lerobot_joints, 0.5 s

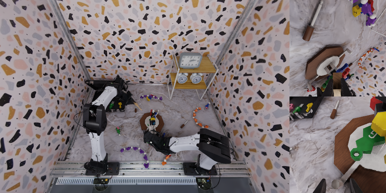R joints 69 96 41 13 34 49, 223 30 63, 74 36 -57, 24 -93 -28, 32. L joints -11 117 101 -59 37 -48, 418 126 143, 9 -64 -76, 51 -63 59, 12. Camera -129 62 879, 64 -2 -77, 0 -100 2
{"right_j1.pos": 69.4, "right_j2.pos": 96.5, "right_j3.pos": 40.5, "right_j4.pos": 13.1, "right_j5.pos": 33.9, "right_j6.pos": 48.7, "right_grip.pos": 34, "left_j1.pos": -10.6, "left_j2.pos": 117.3, "left_j3.pos": 100.6, "left_j4.pos": -58.7, "left_j5.pos": 36.9, "left_j6.pos": -47.6, "left_grip.pos": 13}

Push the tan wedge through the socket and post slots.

{"right_j1.pos": 69.9, "right_j2.pos": 95.2, "right_j3.pos": 40.1, "right_j4.pos": 13.1, "right_j5.pos": 36.0, "right_j6.pos": 50.1, "right_grip.pos": 34, "left_j1.pos": -15.7, "left_j2.pos": 125.1, "left_j3.pos": 105.5, "left_j4.pos": -65.9, "left_j5.pos": 27.8, "left_j6.pos": -63.5, "left_grip.pos": 0}
